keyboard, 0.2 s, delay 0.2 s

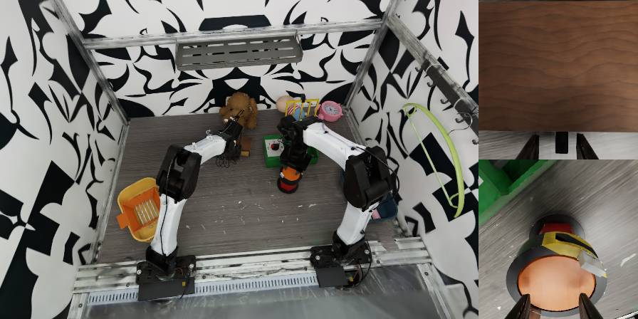R 187 820 500, -1 100 0, 86 0 -51, 39. L -54 910 633, 6 91 40, 99 0 -15, 29. Camera 940, -2 83 56, 100 2 0

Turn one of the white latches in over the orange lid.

R> d3 r6 q6 x7 L> a12 r13 s23 z15
